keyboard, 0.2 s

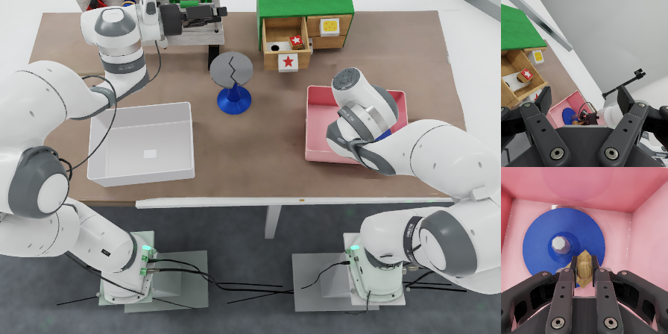R 371 1039 535, 44 90 2, 6 -1 -100, 20. L -79 725 731, 96 14 26, 27 -79 -55, 80. Camera 1110, -1 92 38, 100 1 0

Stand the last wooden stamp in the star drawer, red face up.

R> a1 r23 w1 x20 L> x1
